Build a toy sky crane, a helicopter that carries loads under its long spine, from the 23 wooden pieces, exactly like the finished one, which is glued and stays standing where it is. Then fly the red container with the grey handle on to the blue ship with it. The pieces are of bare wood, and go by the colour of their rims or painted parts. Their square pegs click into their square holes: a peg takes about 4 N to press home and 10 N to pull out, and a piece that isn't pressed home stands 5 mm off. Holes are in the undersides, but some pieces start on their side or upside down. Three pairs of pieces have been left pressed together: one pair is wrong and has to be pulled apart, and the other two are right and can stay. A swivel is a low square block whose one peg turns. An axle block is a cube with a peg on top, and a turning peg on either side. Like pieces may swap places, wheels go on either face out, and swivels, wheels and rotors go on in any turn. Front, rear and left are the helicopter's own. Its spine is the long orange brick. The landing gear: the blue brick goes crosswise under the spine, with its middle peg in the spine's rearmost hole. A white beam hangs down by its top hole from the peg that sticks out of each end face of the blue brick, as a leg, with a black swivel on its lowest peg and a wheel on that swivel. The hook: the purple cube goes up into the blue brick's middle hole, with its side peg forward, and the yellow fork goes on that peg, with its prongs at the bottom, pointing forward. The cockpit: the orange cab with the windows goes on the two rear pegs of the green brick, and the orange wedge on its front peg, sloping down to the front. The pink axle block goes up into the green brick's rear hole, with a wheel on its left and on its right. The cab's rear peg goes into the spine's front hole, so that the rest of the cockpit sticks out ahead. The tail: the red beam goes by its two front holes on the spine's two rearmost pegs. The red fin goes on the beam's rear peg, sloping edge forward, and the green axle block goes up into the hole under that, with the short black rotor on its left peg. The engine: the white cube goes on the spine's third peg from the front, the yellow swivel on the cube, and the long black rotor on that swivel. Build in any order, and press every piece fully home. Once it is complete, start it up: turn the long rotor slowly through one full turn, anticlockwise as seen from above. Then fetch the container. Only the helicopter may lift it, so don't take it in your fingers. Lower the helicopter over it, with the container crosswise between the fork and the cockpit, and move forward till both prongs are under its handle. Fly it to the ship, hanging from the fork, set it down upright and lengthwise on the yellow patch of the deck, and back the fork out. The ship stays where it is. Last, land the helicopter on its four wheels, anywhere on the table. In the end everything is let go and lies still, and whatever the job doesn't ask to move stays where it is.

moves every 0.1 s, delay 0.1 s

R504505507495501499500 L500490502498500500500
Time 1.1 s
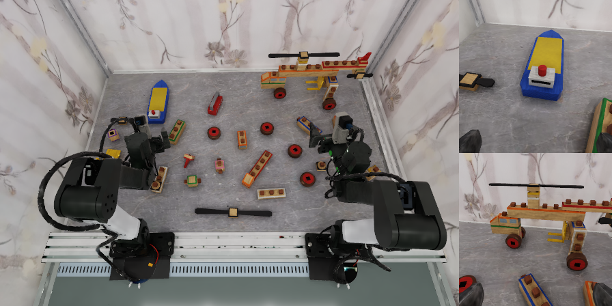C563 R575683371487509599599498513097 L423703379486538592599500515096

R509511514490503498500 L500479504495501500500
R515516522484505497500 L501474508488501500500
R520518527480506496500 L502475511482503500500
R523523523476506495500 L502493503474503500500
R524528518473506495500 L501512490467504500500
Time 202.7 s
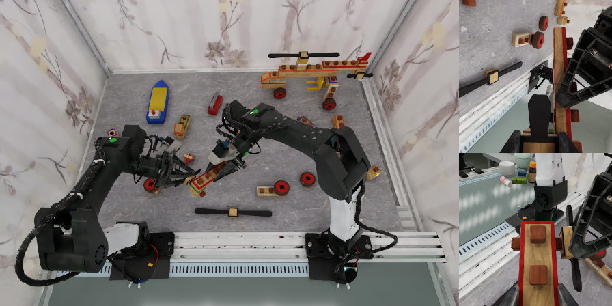C563 R481677321429536440433490574031 L469679322591541493542411516031

R489490515508501509490 L502493487494492494490
R489490515508501509490 L502493487495496497490
R489490516508501509490 L503493488495501498490
R491492514508501508490 L503494494493503498490
R492494512507501507490 L502493496495502499490
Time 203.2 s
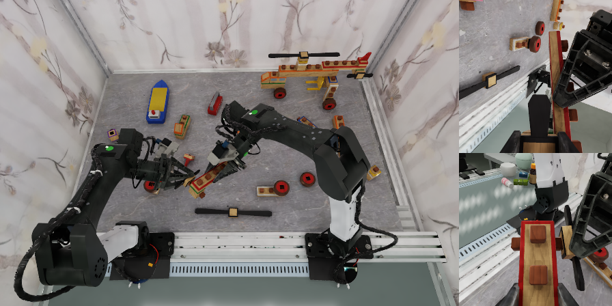C563 R480677320429536439433491573031 L469678322592540498540410515031

R493494509506500506490 L501493498498501499490
R494495507505500505490 L500493500500501499490
R495496504505499505490 L499493502501500499490
R496497502504499504490 L498492505503500499490
R496497501503499504490 L498493505
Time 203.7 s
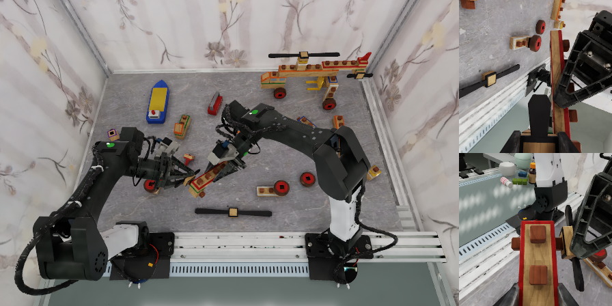C563 R480677320429536440433490573031 L469678322592540497540410516031

R496497501503499503490 L498493505
R497497501503499503490 L498494503
R497497501503499503490 L498494503
R497497501503499503490 L498494503
R497497501502499502490 L498495503
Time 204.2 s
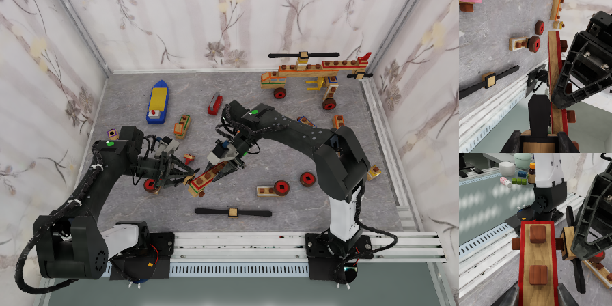C563 R480677321428536440433489573031 L469678323592540497540409515030

R497497500502499502490 L498495502
R497497500502499502490 L498495502
R497497500502499502490 L498495502
R497497500502499502490 L498495502
R497497500502499502490 L498495502
R497497500502499502490 L498495502
R497497500502499502490 L498495502
R497498500502499502490 L498495502
R499499500501499501490 L495496505
R500500500500500500490 L493498507500500500490
L492496507503498503490
L491494505507497506490
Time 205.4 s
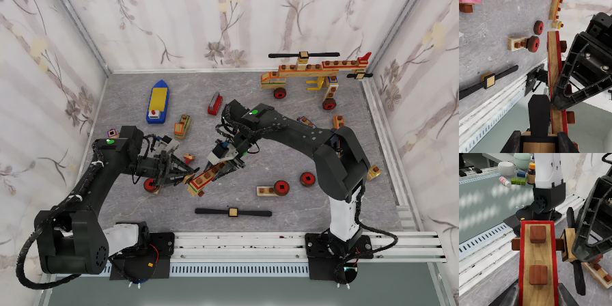C563 R479676321428534440433485572031 L468678324592539496539409516030

R504504499499501496490 L490490503511494510490
R505506501499501494490 L489489504513492513490
R506508501500501493490 L489492505510492512490
R506508501499502493490 L489495506509491513490
R505508501500501494490 L488497508509491513490
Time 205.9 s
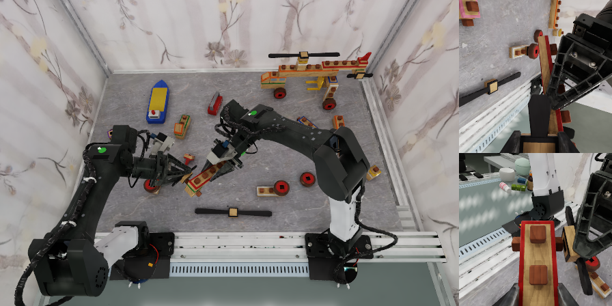C563 R478675320427532439432484572031 L467673323589545506544411506030

R505507501500501494490 L488496509510491513490
R504506500500501495490 L488496509510491513490
R502504501 L488496510509491512490
R501502501 L489497511508493510490
L490497511506494508490
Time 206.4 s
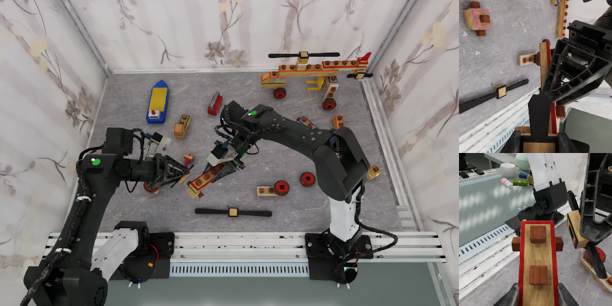C563 R480677320429535439432488573031 L466672322584551515552414502030

L491498511505495507490
L492497511505496506490
L493497511505496506490
L493496511505496505490
L494497509505497504490
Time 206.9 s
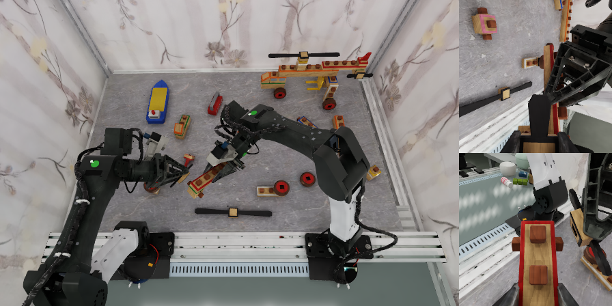C563 R480677320429536439432488573031 L465672323583553517554416502030

L495498506503498503490
L497500503502499502490
L498499502
hold
hold
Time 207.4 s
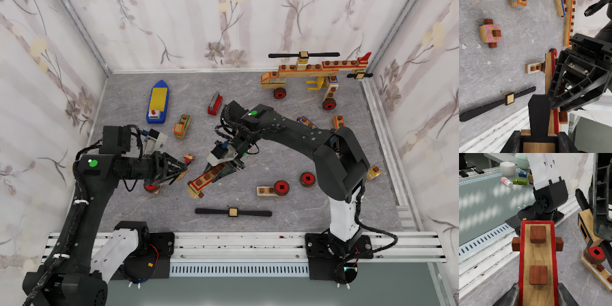C563 R480677320429536439432488573031 L464671325581556520557418500030

hold
hold
hold
R506500503503501504490
R512501507505502508490
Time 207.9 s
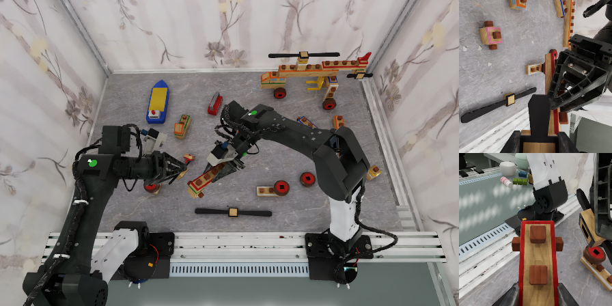C563 R480677320429536440433487573031 L464671325580556521557418499030

R522502509509503513490
R528499510513503518490
R529496508516502522490
R528494507519501524490
R528496504520501525490 L502488505497499504490
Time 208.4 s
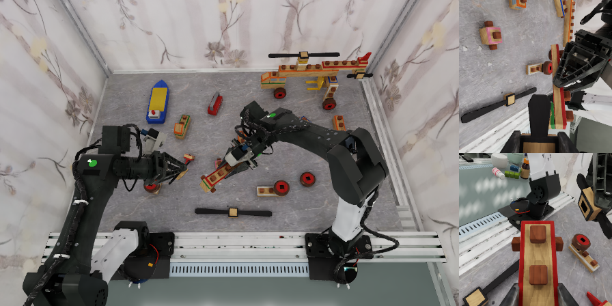C563 R491679325420532450441468574031 L464671325580556521557418499030

R528498502520501524490 L503477511495498508490
R524499500519501522490 L504466516495496512490
R520498499519500520490 L505468516492494514490
R517498498517500518490 L503473513490492515490
R509501502517500516490 L502473512491490516490
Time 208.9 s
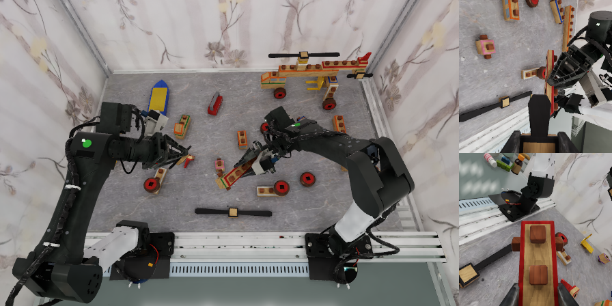C563 R501681326412525460453444568031 L466658331575563521564423500030

R503504507517500515490 L502473512492489516490
R498506510517499514490 L502474511492488516490
R494507514517499514490 L503474511494486516490
R491509516517499513490 L503474511495485516490
R489513517515499512490 L503475510496484516490
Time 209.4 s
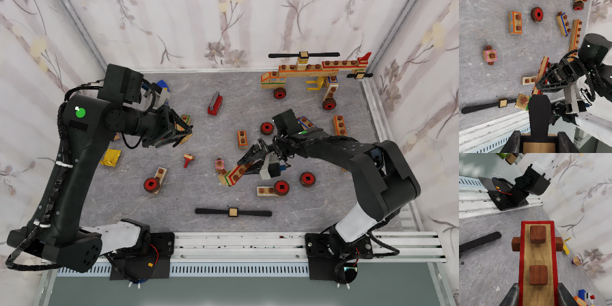C563 R502682330408519466465422552031 L471640338560575526577436508030

R488515518516500512490 L505488511497481518490
R487514519518500513490 L507502511497479520490
R489510516519500514490 L506525509496479520490
R490506514519500514490 L502539511498478519490
R492503510517499512490 L499544511499479517490
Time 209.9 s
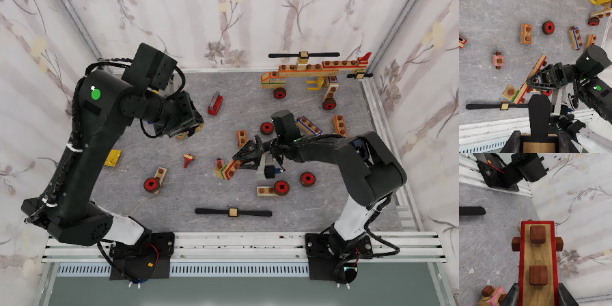C563 R499688337405513471477409535031 L477639339540587530586453521030

R493500507517499512490 L502544511504481516490
R495500505517499512490 L505539510509482513490
R497502502516500511490 L506537509511483512490
R498502500515500511490 L504535508514483511490
R499499499515500511490 L503531507516484510490
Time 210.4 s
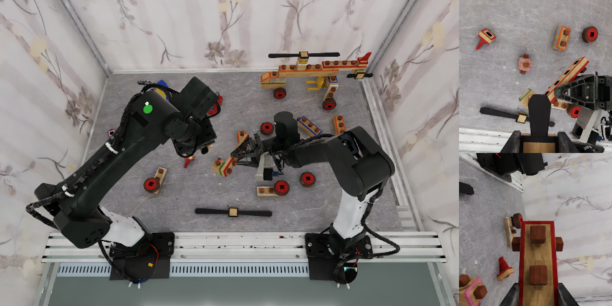C563 R497687339404507472488402518031 L480657338518593533590471532030

R499498498515500510490 L502529506517485509490
R499499498511501507490 L499515508515487505490
R499499498509501506490 L498511508515488503490
R500502497507501505490 L497509506515490503490
R500505497506501504490 L497513501513492504490
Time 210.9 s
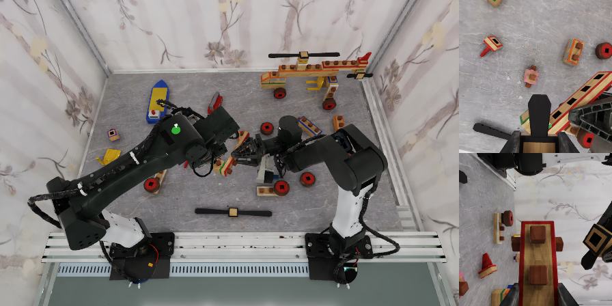C563 R497685339404501472498400503031 L482668338505589545589476538030

R500505497505502503490 L497512501512492504490
R499505498503502502490 L495506504511493502490
R499506499 L496504505509494501490
R499507499 L496504504508495501490
R499508500 L497505502507496501490
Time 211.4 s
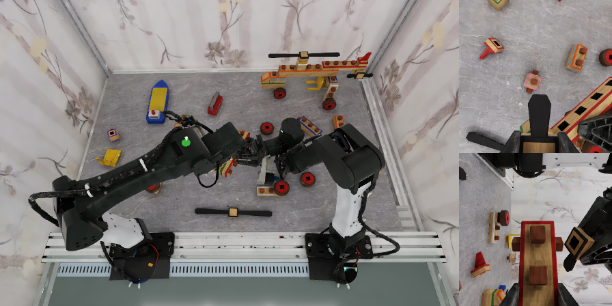C563 R498685338404499471502400497031 L483673337501586551588475540031

R498507500 L498507501506497502490
R498503501 L498507501506497502490
R498500501 L497505501506497502490
L496505502506497502490
L495503502505497502490
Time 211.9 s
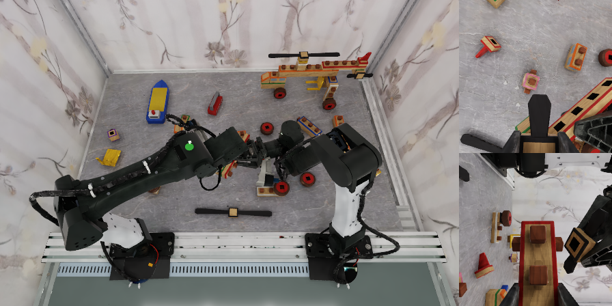C563 R498687338404499472501400498031 L484675336502585552588474540030

L494502502505497502490
L494501502505497503490
L494501502505497503490
L495500502504497502490
L496499502503498501490
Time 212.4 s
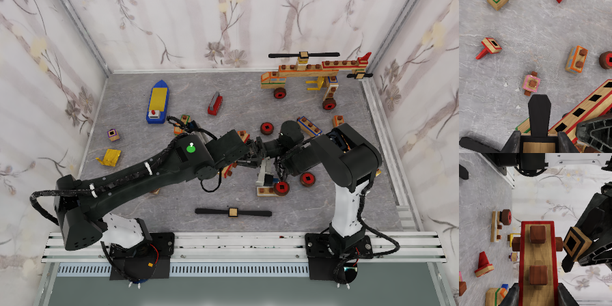C563 R498687338404499473501400498031 L484676337500584554588474541030

L497498501
L499499500
hold
hold
hold
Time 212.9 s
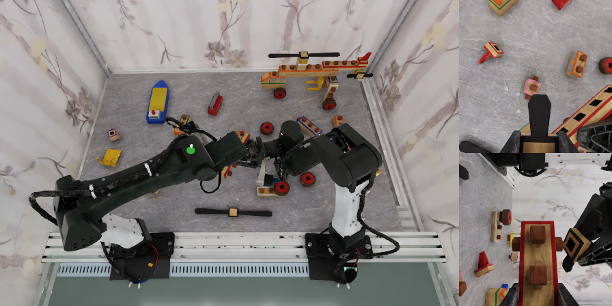C563 R498687338404499473501400498031 L483675337498583556587474541030

hold
L501503500
L502505500
L503506500500501500490
L504506500
L504506500499502500490
L504506500
L503505500
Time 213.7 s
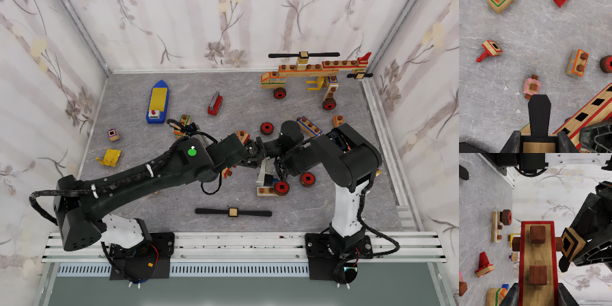C563 R498687338404499473501400498031 L483677337499583556587473541030

L503504500
L502503500
L502503500
L502503499
L502503499
L502503499
L502503499
L502503499
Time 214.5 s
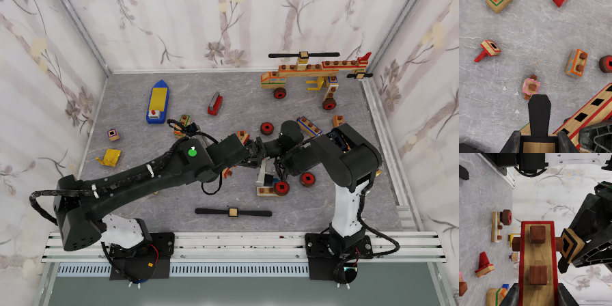C563 R498687338404499473501400498031 L484677337499582557587473540030

L502503499
L501502499
hold
hold
hold
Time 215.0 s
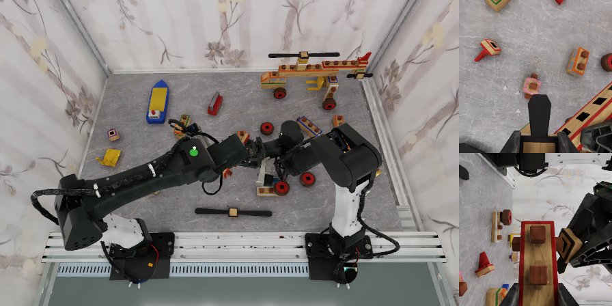C563 R498687338404499473501400498031 L484678337499583556588474540030

hold
L500500500
L500501501
hold
hold
hold
hold
hold
L500501500
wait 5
L500500499
L501501499
L502501498
L504501498
L504500498
L504500498
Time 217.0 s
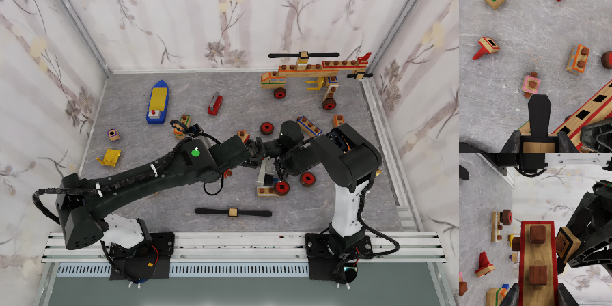C563 R498687338404499473501400498031 L485679337499583555588475539030

L505499498
L506500498
L506501498
L505501499
R500498501 L504501499
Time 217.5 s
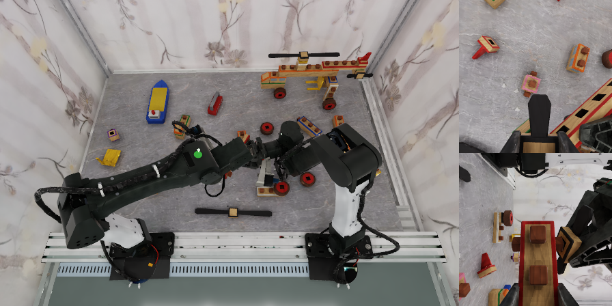C563 R498687338404500473500400499031 L485679336499583556589475539030

R500498501 L504501499
R500498501 L504501499
R499498501 L505501499
R499498501 L504501499
R500498501 L504501499
R500498501 L504501499
R500498500 L504501499
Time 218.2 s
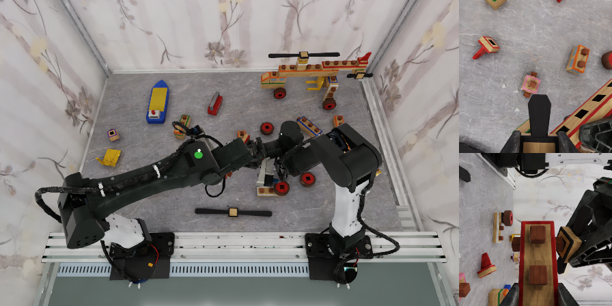C563 R498687338404500473501400499031 L485680336498582557588475540030

L504501499
L503500499
L503500499
L503501499
L503501499
L503501499
L503500499
L503500500
L502500500
L502501500
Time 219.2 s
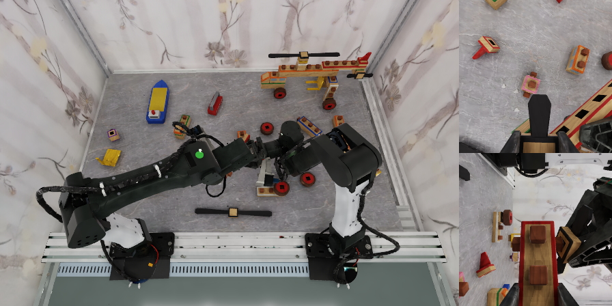C563 R498687338404500473501400498031 L486679336498582556588475540030

L502501500
L502501500
L502501500
L502501500
L502501500
L502501500501500502490
R499500500 L502502500502500505490
L501502500504500510490
L500502501506500513490
L499502501507499516490
L499501501508499517490
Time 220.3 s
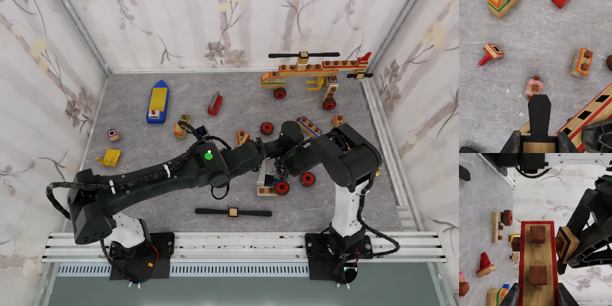C563 R498687338404500473501400498031 L486679336490580560591483538030

L498501501508498518490
L497501502509498518490
R499495501501500501490 L497505501505498512490
R499491501503500502490 L497508499502498506490
R498490501503500502490 L497507499
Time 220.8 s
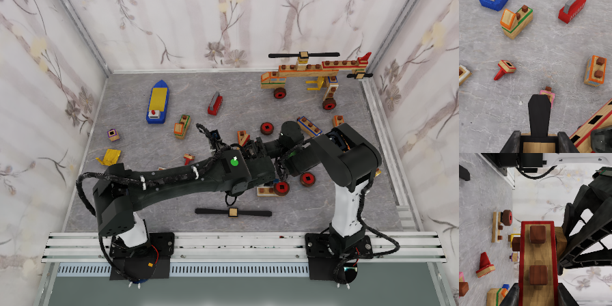C563 R498687338404499473501400498031 L486681336473570566592499538030

R499489501504499502490 L498509498498499502490
R499489501504499502490 L498509498497500505490
R499489501504499502490 L498509498495500508490
R499489501504499502490 L498509498494500504490
R499489501504499502490 L498510498492500499490
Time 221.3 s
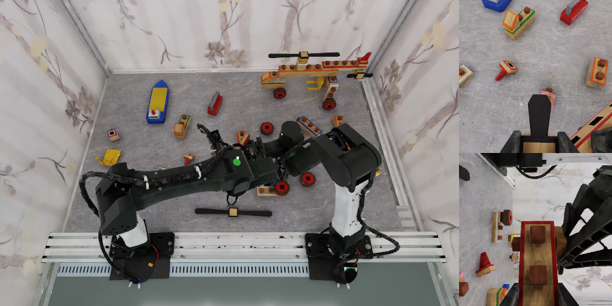C563 R498687338404499473501400499031 L486681336471570565592502539030

R499489501504499502490 L498510498496500495490
R499489501504499502490 L498510497500501493490
R498489501504500502490 L498509497504501498490
R499489501505500503490 L499508497505501503490
R500490502504500502490 L500508498501500508490
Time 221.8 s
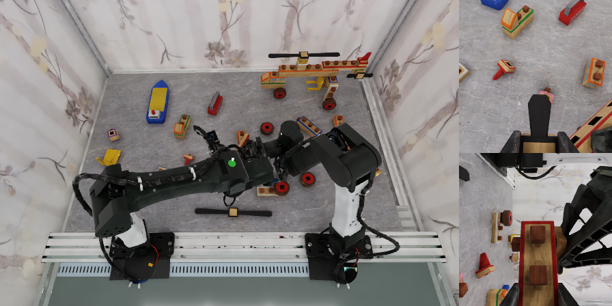C563 R497686338404499472501400498031 L486680336475569568593497538030

R500492501503500502490 L499510499497499510490
R500493501 L499512499492499506490
R500494501 L499514499488499502490
R499495500 L498515498489499496490
R499496500 L499516496491500492490
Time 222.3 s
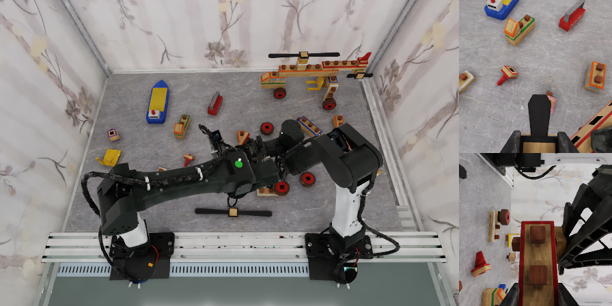C563 R498685338404499472502400496031 L486679336471567568592501538030

R500497499 L500516495494501496490
R500498499 L500517495496501501490
R500503499500500500490 L500514497497500503490
R500506499498500499490 L499511499498500503490
R501509498497500498490 L499509500499500502490
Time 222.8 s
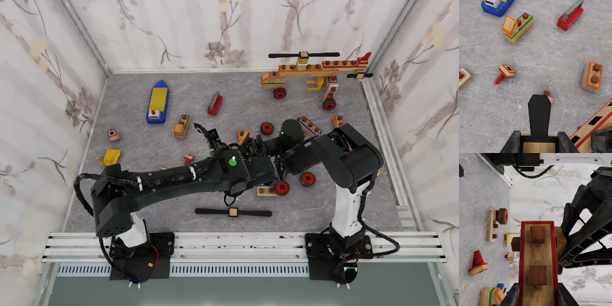C563 R497684338404499473503400495031 L486678336474568568592498538030

R501511498496500498490 L499507500
R501514498495500497490 L499505501500499502490
R501517497494500496490 L499502502501499502490
R501518497493500496490 L499502502
R501518497493500496490 L499503502
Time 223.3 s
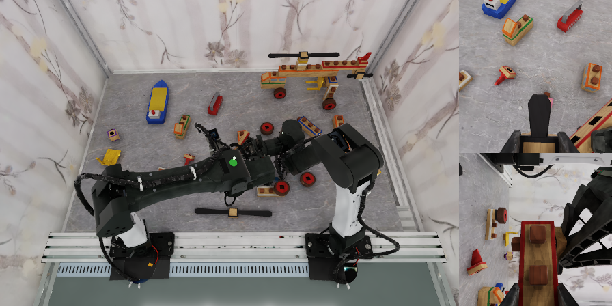C563 R497684339404498473503400495031 L486678337473568568592498538030

R501518497493500496490 L499503501
R501518497493500496490 L499504501
R501518497494500496490 L499504501
R501518497494500496490 L499504501
R501518497494500496490 L499504501
R501517497494500496490 L499504501
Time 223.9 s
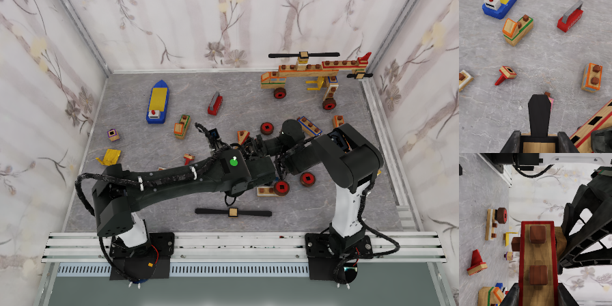C563 R497684339404498473503400495031 L486678337473568568592498538030

R501516497494500496490 L499503501
R501515497495500497490 L499501501
R501512498496500497490 L499499502
R501510499496500498490 L499497503
R501508500496500498490 L499495504
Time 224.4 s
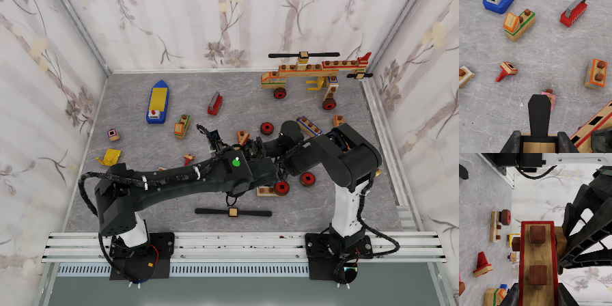C563 R497686338404499472502400497031 L486680336472569566592500539030

R501507500496500498490 L499494504503501500490
R501506500496500498490 L499494504503501500490
R501505500496501498490 L499493504503501499490
R501504500497501498490 L499493504503501499490
R501504500497500498490 L499492504503500499490
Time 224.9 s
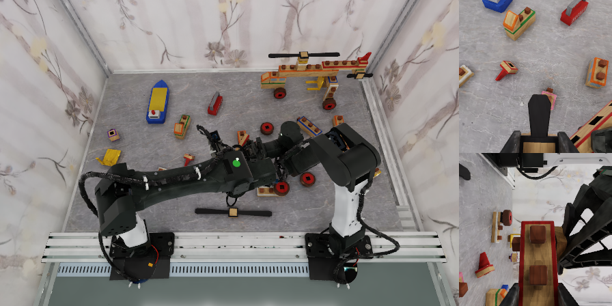C563 R497688338404499473501400498031 L486681336472570566592500539030

R501503500 L499492503503500499490
R501502500 L499491503503500499490
R501502500 L500491503503500499490
R501502500 L499491503503500499490
L500491503503500499490
L500492502503500499490
L500492502503500499490
L500492502503500499490
L499492503503500499490
R501502501 L500493503
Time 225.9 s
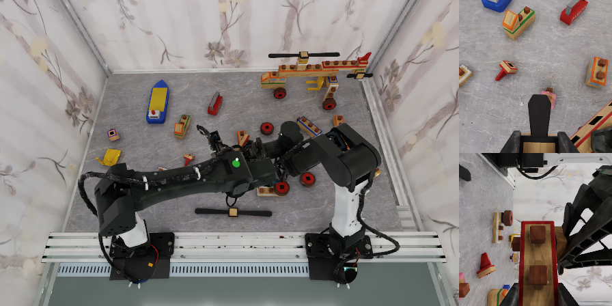C563 R497687338404500473501400498031 L486681336472570566592500538030

R501503501 L500494503
R501504501 L500495502
R501504501 L500495502
R501504501 L500495502
R501504501 L500496502
R501505500 L500496502
R501505500 L500496502
